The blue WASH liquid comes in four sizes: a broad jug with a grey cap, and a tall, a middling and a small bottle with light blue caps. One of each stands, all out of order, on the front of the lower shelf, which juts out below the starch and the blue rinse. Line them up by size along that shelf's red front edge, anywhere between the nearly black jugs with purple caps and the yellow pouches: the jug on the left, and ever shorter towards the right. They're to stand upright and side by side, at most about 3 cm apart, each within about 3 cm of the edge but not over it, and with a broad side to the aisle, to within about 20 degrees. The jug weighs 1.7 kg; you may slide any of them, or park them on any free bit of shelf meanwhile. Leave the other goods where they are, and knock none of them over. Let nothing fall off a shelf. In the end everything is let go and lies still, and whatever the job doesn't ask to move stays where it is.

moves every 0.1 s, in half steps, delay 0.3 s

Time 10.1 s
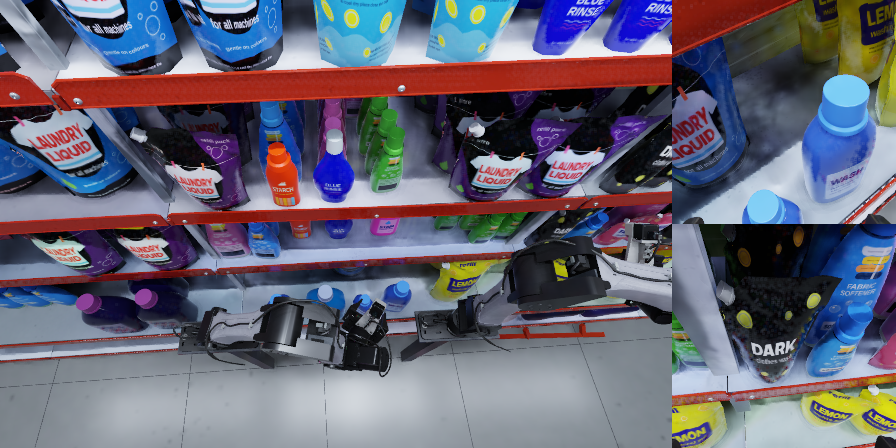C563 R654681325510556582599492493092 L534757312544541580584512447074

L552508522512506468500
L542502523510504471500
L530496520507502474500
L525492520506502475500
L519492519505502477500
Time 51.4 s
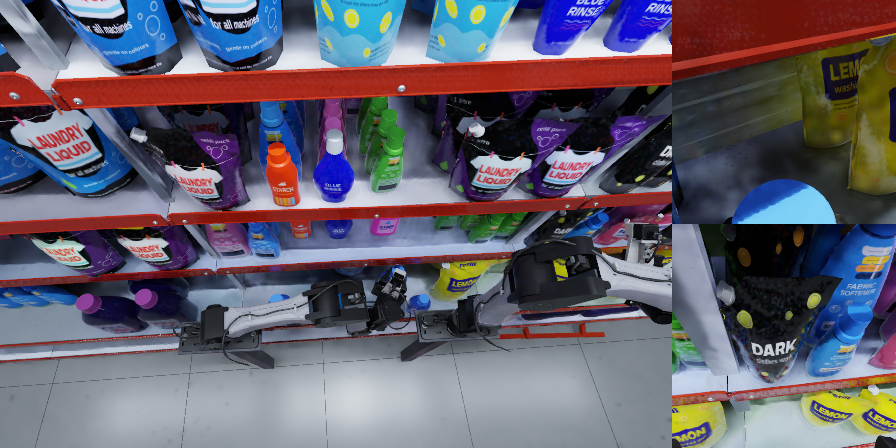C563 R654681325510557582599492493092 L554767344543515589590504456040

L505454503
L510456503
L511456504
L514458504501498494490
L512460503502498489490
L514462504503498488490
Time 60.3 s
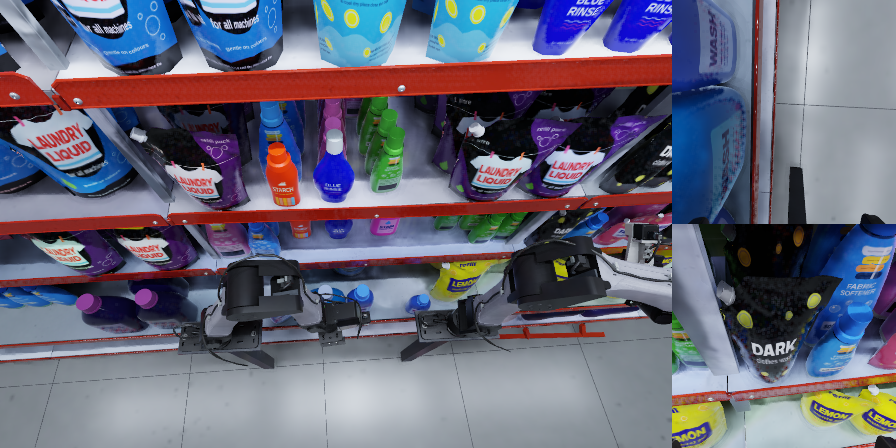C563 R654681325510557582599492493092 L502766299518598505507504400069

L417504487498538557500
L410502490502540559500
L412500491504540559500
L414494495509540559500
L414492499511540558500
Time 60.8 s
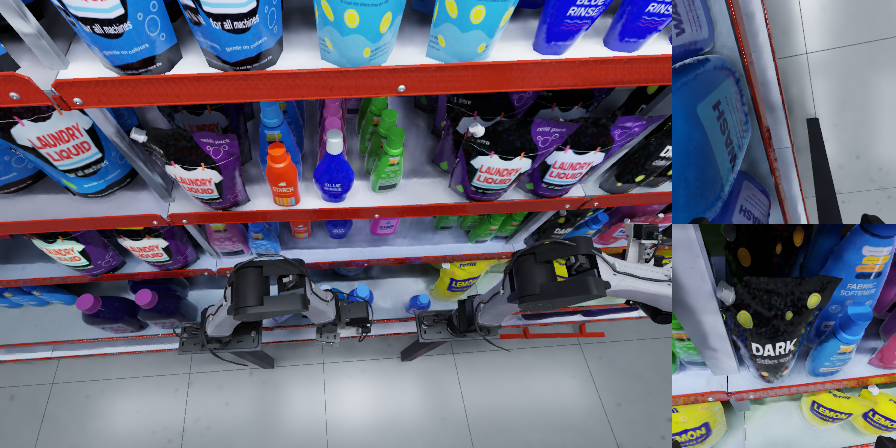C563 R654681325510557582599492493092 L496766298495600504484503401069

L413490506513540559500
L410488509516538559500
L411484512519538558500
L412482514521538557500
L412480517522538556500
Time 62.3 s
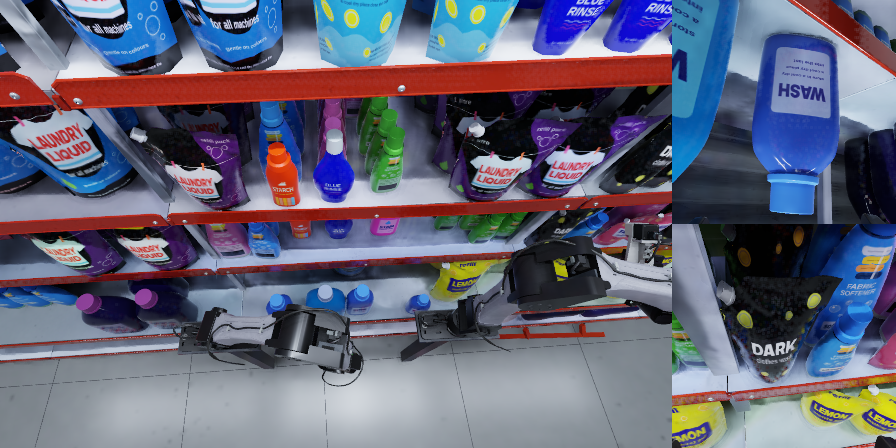C563 R654681325510557582599492493092 L474772302458569559422505437069

L441452537536522538500
L445450537533520534500
L442450535535520535500
L446450531530516535500
L449448530530514532500
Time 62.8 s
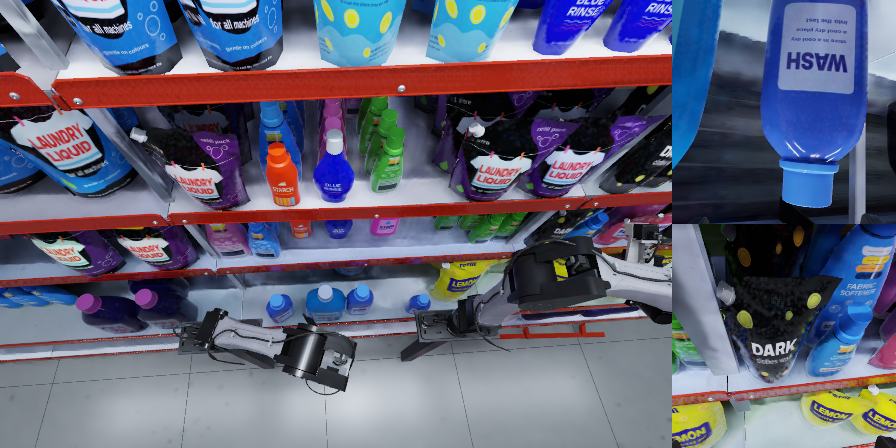C563 R654681325510557582599492493092 L469773306463554576412507453069

L452448529530514532500
L449448530531516533500
L450446528531516533500
L457444525526512530500
L465442523522506530500
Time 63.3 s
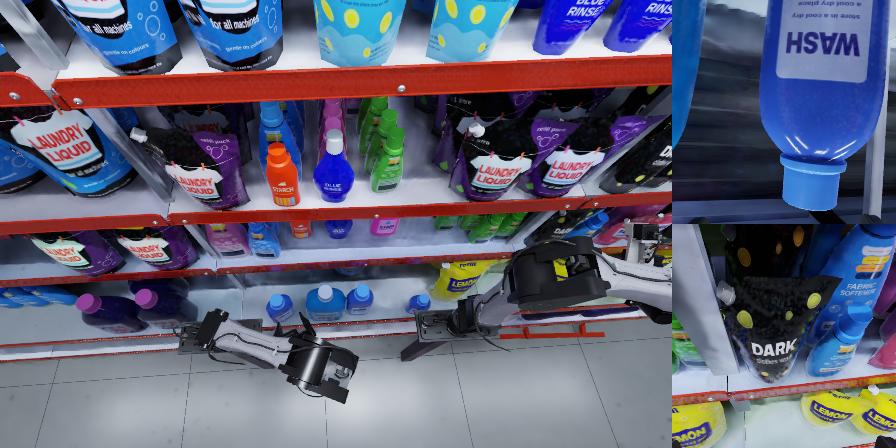C563 R654681325510557582599492493092 L465774309469544584408508462069

L467442520518502528500
L467444520517502529500
L465444519517502529500
L465444519517502529500
L466448517516500528500
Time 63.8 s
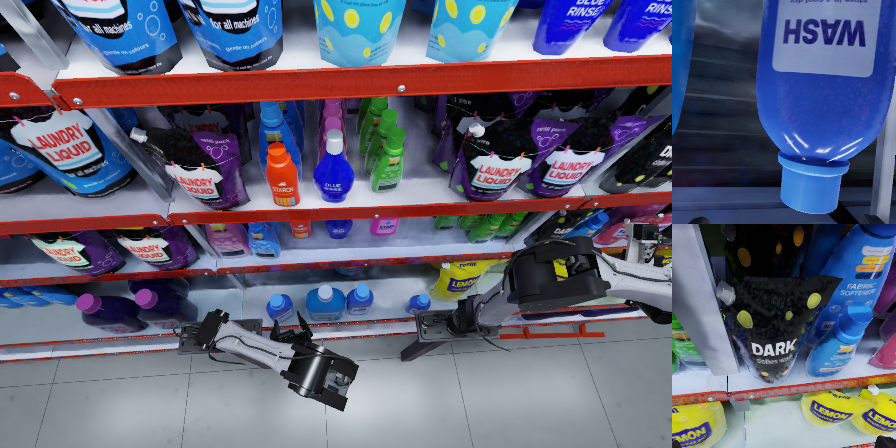C563 R654681325510557582599492493092 L464774310472540587406509466069

L470454515512500526500
L478462510510500522500
L482470506507500519500
L488476504505500515500
L492484502504500509500
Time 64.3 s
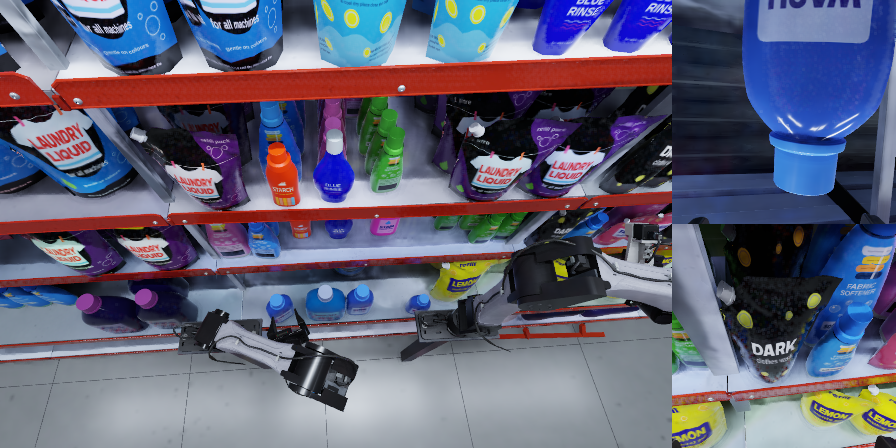C563 R654681325510557582599492493092 L462770311470533589406504467069

L495490501
L497496501
hold
hold
hold
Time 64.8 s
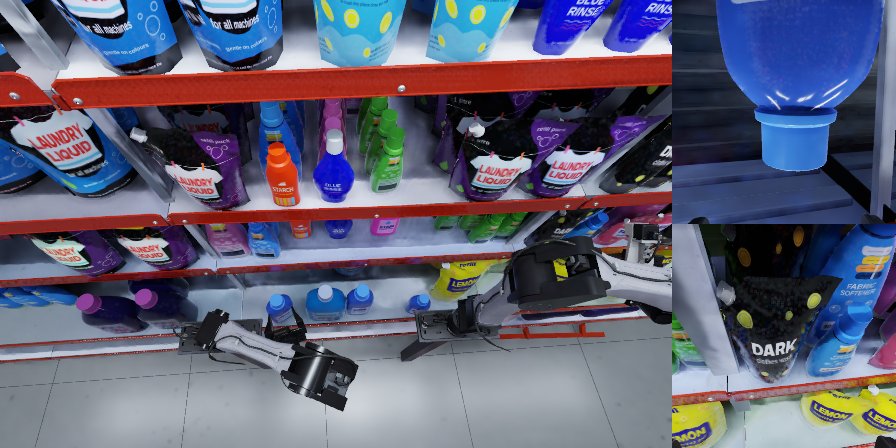C563 R654681325510557582599492493092 L460767312468529590406500467069

hold
L494510510
L487518522498498499500
L479528539
L478540548496498495500
L492540537494500491500
L503540530493504489500
L512538526494506487500
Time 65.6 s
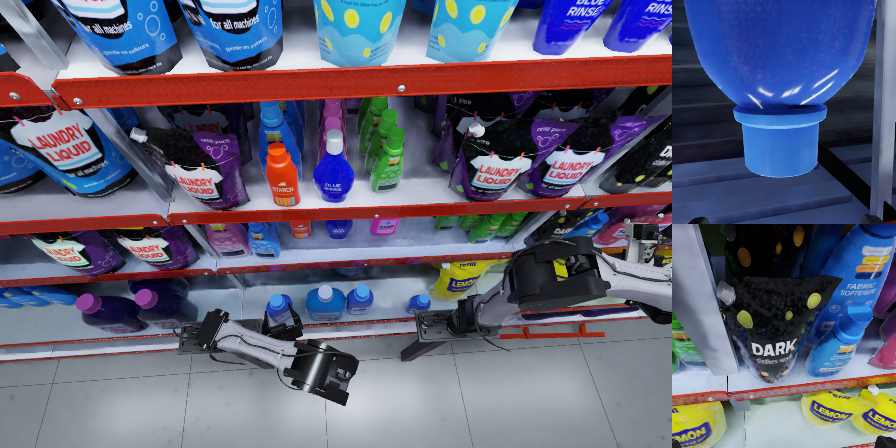C563 R654681325510557582599492493092 L455767317466526590406496466069

L510536527496504488500
L506532525495502490500
L510526515496502491500
L512522507496504491500
L514520504497504489500
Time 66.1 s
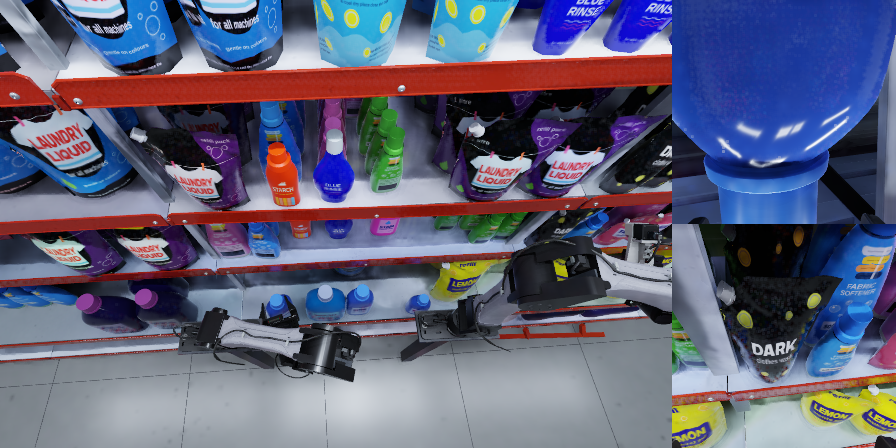C563 R654681325510557582599492493092 L453771322466527590406496466069

L512520503496502491500
L511518502496500491500
L509516501496500491500
L507514500498500492460
L506510501497500493460
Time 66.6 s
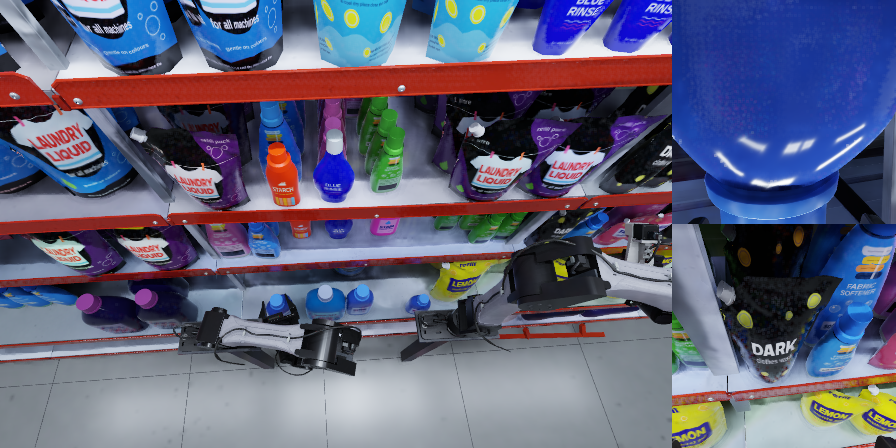C563 R654681325510557582599492493092 L454772323467528590406497467069

L503506502498500496460
L500506500499498497460
L501506498498498496460
L502506497498498496460
L502500497
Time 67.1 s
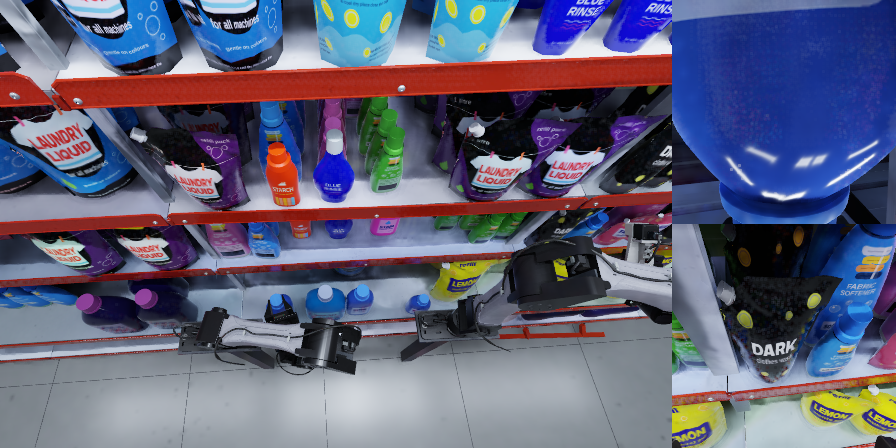C563 R654681325510557582599492493092 L454773324469529590405498468040

L502494497
L501484498
L502476497
L504472498
L507468497
L508468498
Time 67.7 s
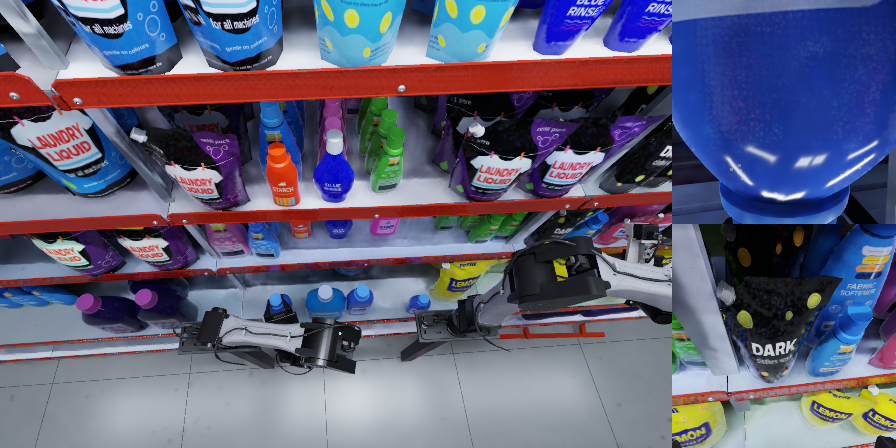C563 R654681325510557582599492493092 L454773324469530590405500468040

L507468500
L504470500504502505490
L504470500506502506490
L504468500506502506490
L504468500506502506490
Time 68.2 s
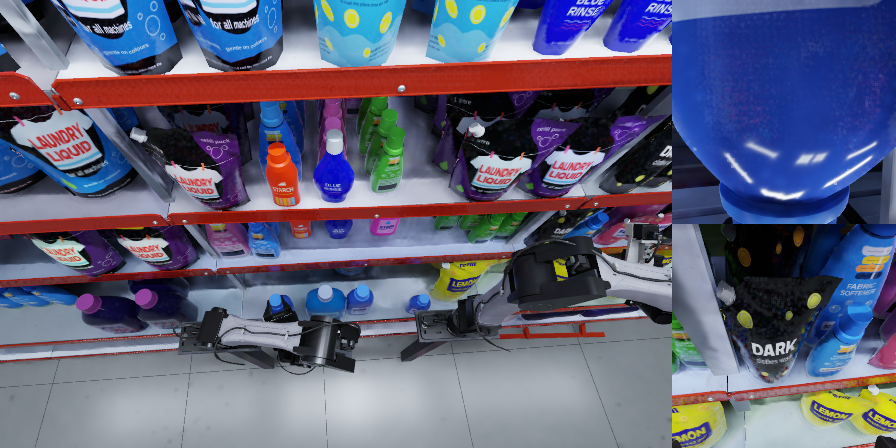C563 R654681325510557582599492493092 L454772323468533589406501466040

L504470500506502506490
L501470503505502508490
L493472503506504513490
L488474504504504516490
L487476506506504518490
L487480506505504515490
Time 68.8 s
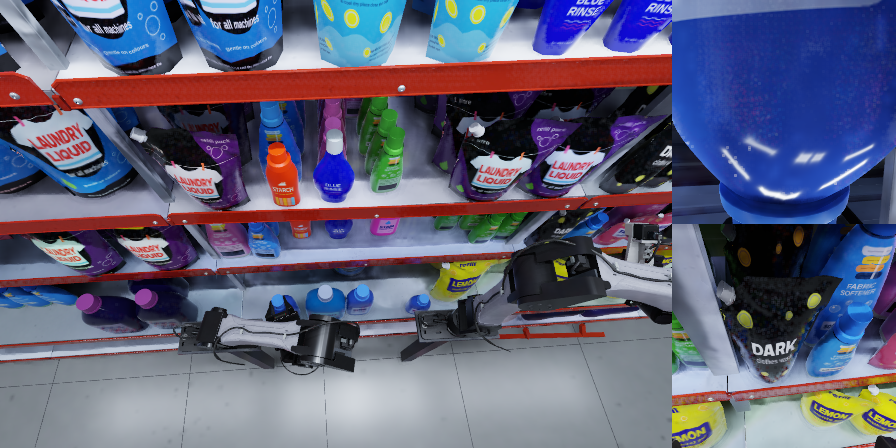C563 R654681325510557582599492493092 L456772323469535589407506465040

L492484505503504511490
L498490503503504507490
L498494503
hold
hold
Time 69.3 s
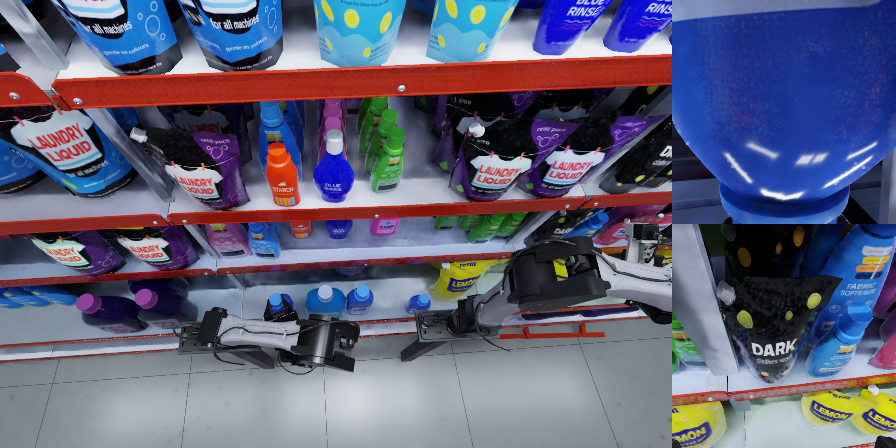C563 R654681325510557582599492493092 L454769323468531589406501466040

hold
hold
hold
L504500489
L511498478500502504490
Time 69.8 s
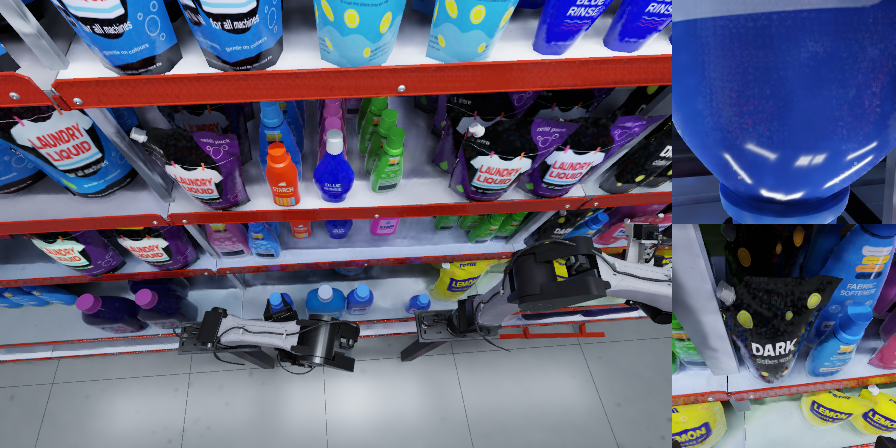C563 R654681325510557582599492493092 L455769323469531590406501467040

L528500454500506504490
L540504433497506501490
L527508444
L523504446497498501490
L523500446499496506490
L525498447501496510490
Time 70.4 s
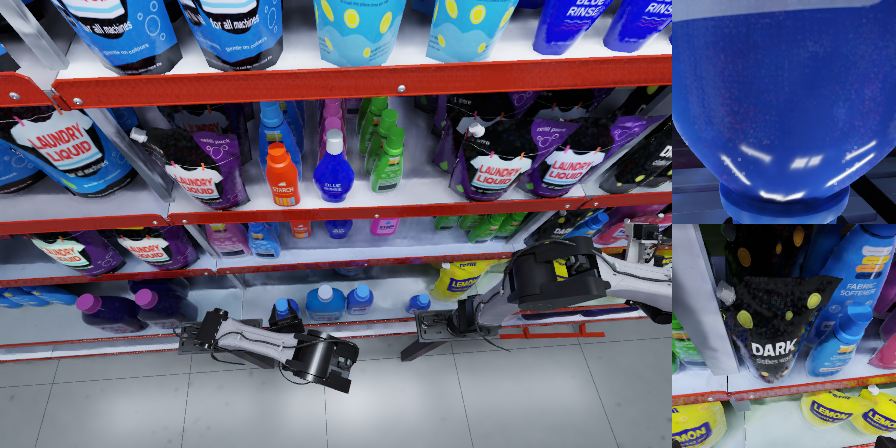C563 R654681325510557582599492493092 L463769316479531593403502477040

L540502445500500507490
L543502451500502507490
L531500465501500510490
L536500475503500511490
L546500481504504512490
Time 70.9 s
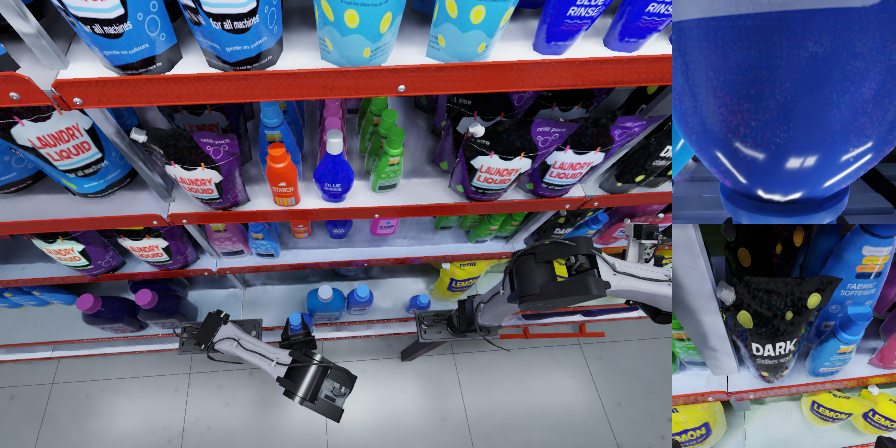C563 R654681325510557582599492493092 L474769306484532593402504482040

L552502484504506512490
L567502489504510509490
L576502497504512509490
L582502503504512509490
L584504511505512508490
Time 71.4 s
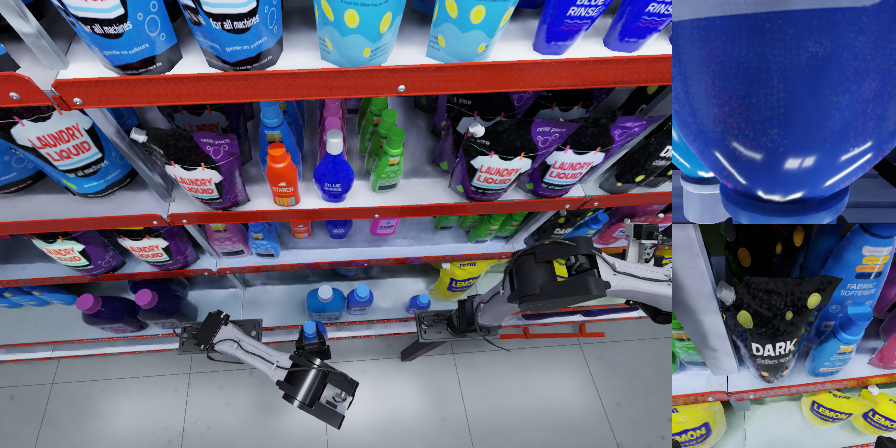C563 R654681325510557582599492493092 L486769301488532594401504486040

L588504513505512508490
L591504513505514508490
L568504511503512507490
L571504510502514504490
L579504513502514504490
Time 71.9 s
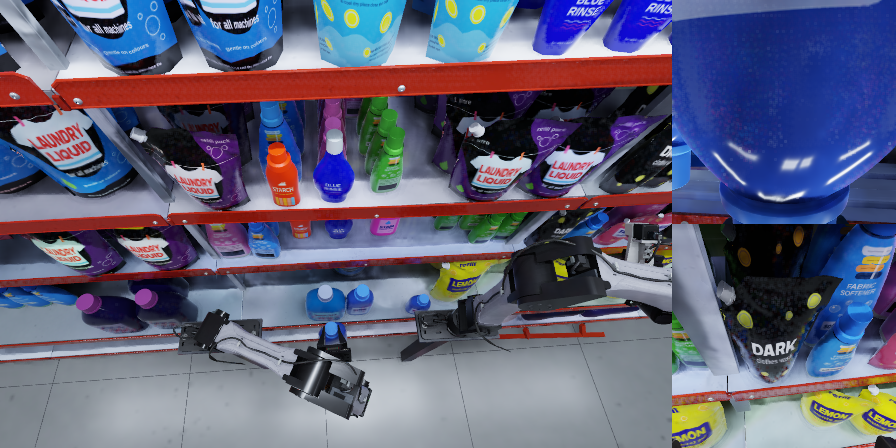C563 R654681325510557582599492493092 L502770301494532595400504492040

L597508514503514499490
L591508513503512495490
L594504515504514493490
L597504514503516495490
L608506514502516492490
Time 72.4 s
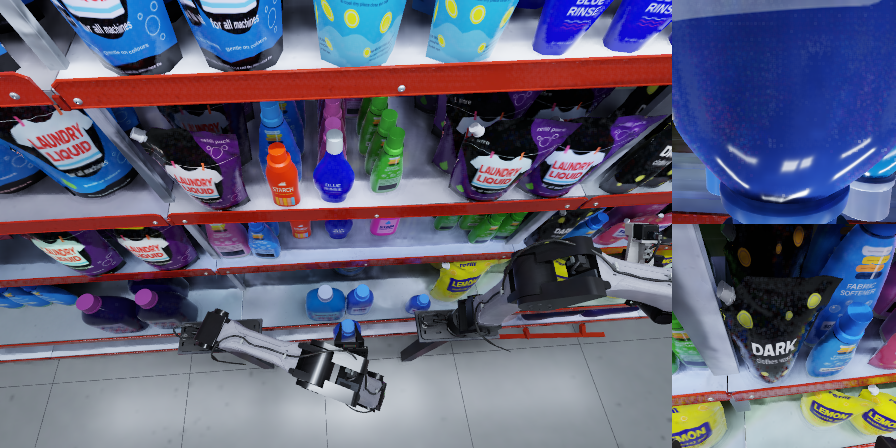C563 R654681325510557582599492493092 L515769303499531595400501498040

L599508513503514488490
L608510514501516482490
L614510513501516482490
L618510513501516482490
L603506511502514478490
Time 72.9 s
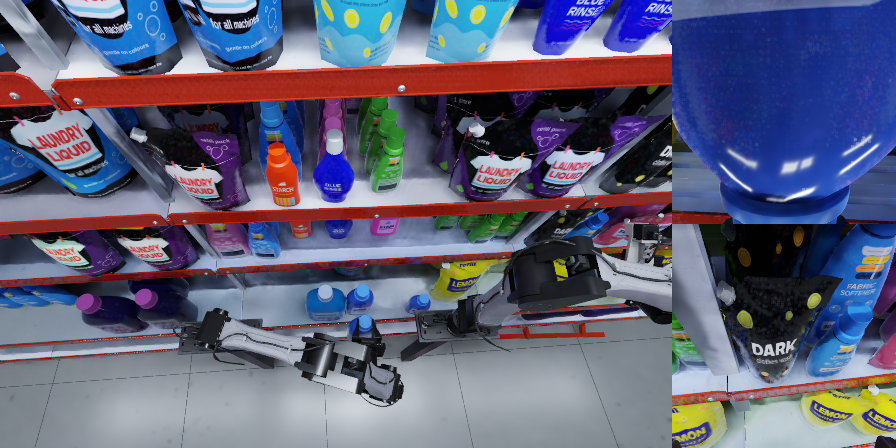C563 R654681325510557582599492493092 L527769306503530595400496505040

L597502510502512478490
L593502509504512479490
L594500510502510478490
L592498511502510473490
L585494510503508472490
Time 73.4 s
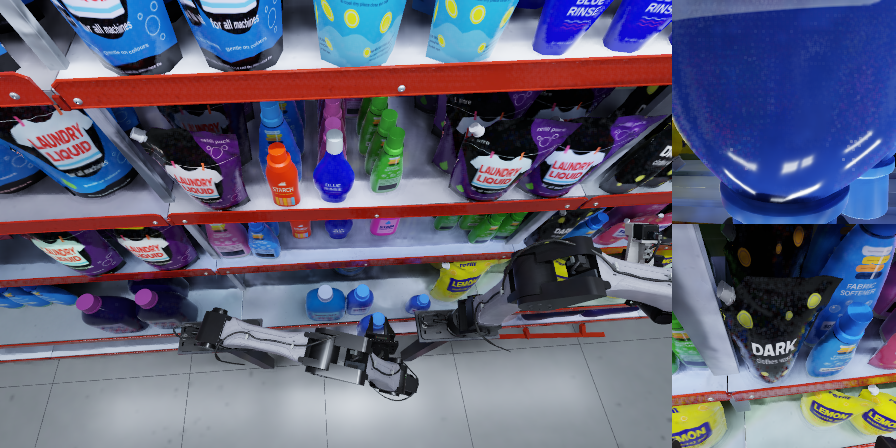C563 R654681325510557582599492493092 L537772308507532594401490511040

L579492505504506470490
L577492504504506470490
L576492506504506470490
L574490510503506472490
L575490511503506472490
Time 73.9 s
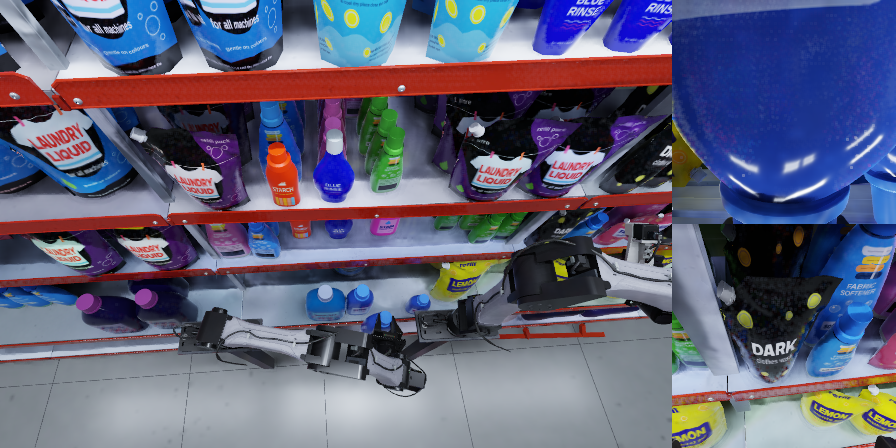C563 R654681325510557582599492493092 L542774310510534594402487515040

L572490508504504470490
L569488509504502467490
L562488509503500464490
L557486511503500464490
L555486510503500464490
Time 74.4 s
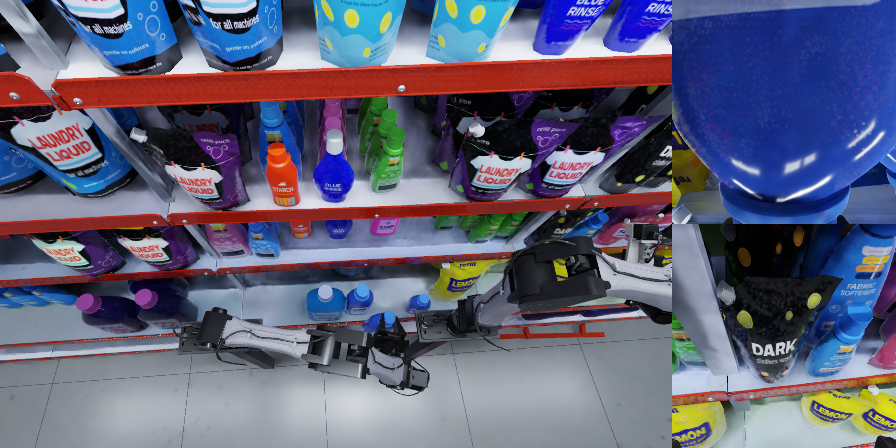C563 R654681325510557582599492493092 L546775310512534593403483518040

L555486510503498464490
L550486509503498464490
L544486508504498467490
L533490504503500472490
L526494499502500478490
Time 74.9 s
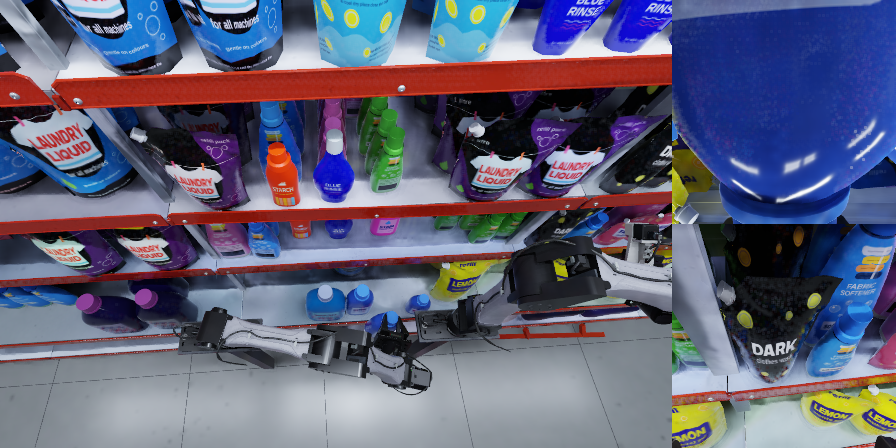C563 R654681325510557582599492493092 L549775311513534593403487518040

L521496496500500481490
L515500490497502486490
L513500487496502491490
L510500487495502492490
L504500489
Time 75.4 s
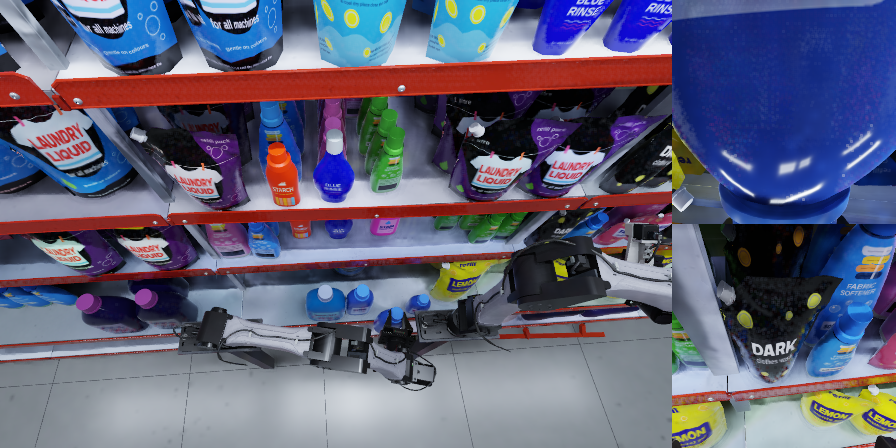C563 R654681325510557582599492493092 L551774313515530594402495517040

L502500492
L501500494
L501500494
L501500494
L500500496
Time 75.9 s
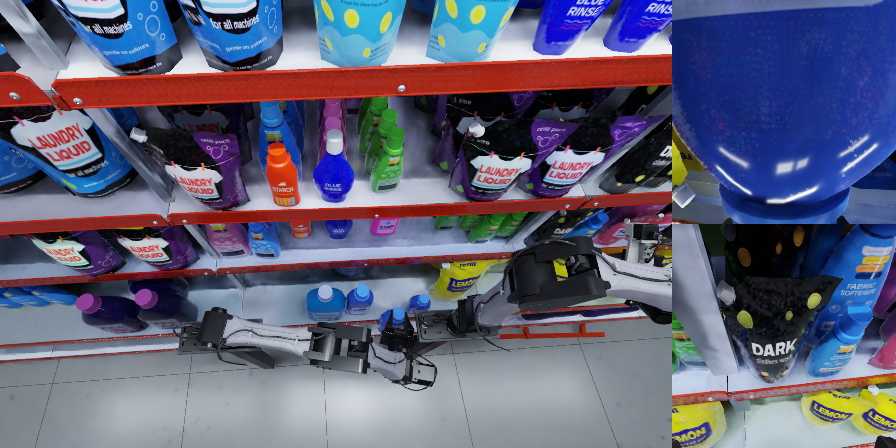C563 R654681325510557582599492493092 L552774313516530594401498517040

L500500496
L500500496
L500498496
L502498497
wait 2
L504480498498502499490
L507464497498502496490
L507450500498504496490
L512436503499506495490
L518432516500504493490
L527432525502504489490
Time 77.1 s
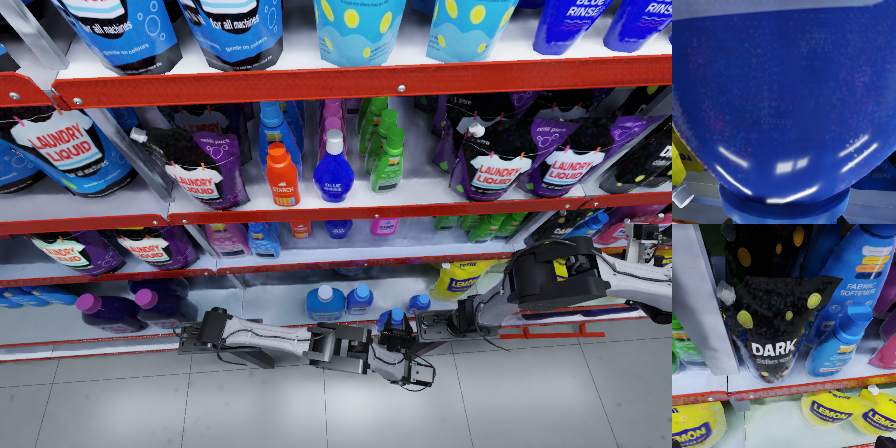C563 R654681325510557582599492493092 L550774312516531594402497518040

L532452540500500488490
L526472551501496491490
L518490567501492494490
L510502576504488498490
L508510572504490498490
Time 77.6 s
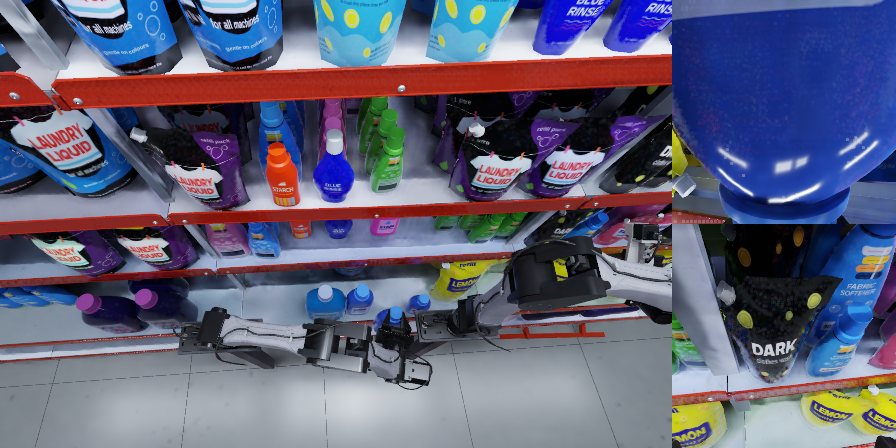C563 R654681325510557582599492493092 L550770314519533593402496521040

L507518565503490499490
L508526552504494498490
L509532543
L506532532
L506530525
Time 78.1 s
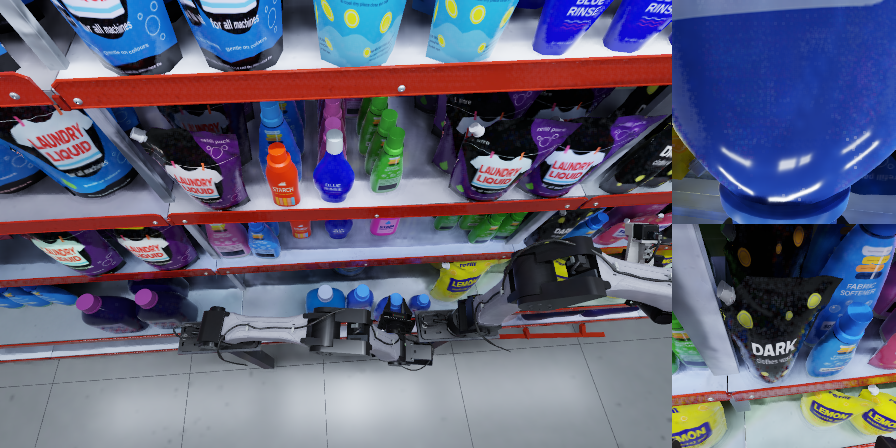C563 R654681325510557582599492493092 L551770324513532594401496515040

L507526523
L509524520501496494490
L508524521501496494490
L505528519500496496490
L498534520498496499490
